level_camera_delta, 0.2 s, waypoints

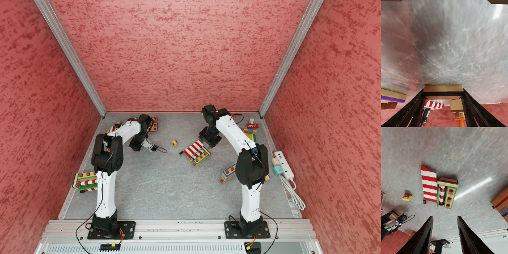R 94 757 500, -16 98 6, 75 16 -64, 44. L -313 877 566, -33 94 11, -33 0 -95, 63. Camera 893, 1 77 63, 100 -1 0

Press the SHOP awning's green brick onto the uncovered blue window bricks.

R486543487478517495499 L500500500499502500487
